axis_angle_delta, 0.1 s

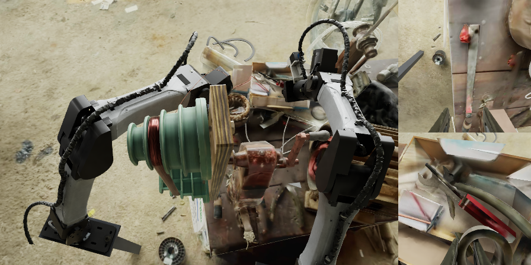R 571 -209 80, 49 29 -82, 43 -90 -7, 19. L 333 24 96, -1 -14 -99, 41 -91 12, 42. Camera -10 -48 790, 45 11 -89, 24 -97 0

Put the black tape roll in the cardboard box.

right position: 0.9 0.4 0.3; rotation: 0.23 -0.84 0.49 2.1; gripper: 0.0
left position: 0.0 0.0 0.0; rotation: -0.69 0.62 0.37 0.1; gripper: 4.2
